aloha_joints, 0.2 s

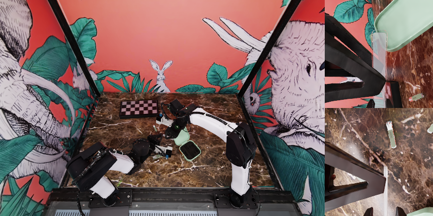R joints 41 113 94 -56 -21 -19, 293 24 124, -6 43 -90, 87 -42 -26, 22. L joints -47 88 17 56 -9 87, 296 63 117, 80 -54 -27, -24 12 -96, 11. Camera -121 55 880, 63 0 -78, 1 -100 1
[-0.814, 1.540, 0.299, 0.985, -0.161, 1.521, 0.12, 0.717, 1.975, 1.639, -0.978, -0.366, -0.331, 0.24]

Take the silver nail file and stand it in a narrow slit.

[-0.814, 1.540, 0.299, 0.985, -0.161, 1.521, 0.00, 0.717, 1.972, 1.647, -0.978, -0.364, -0.325, 0.24]
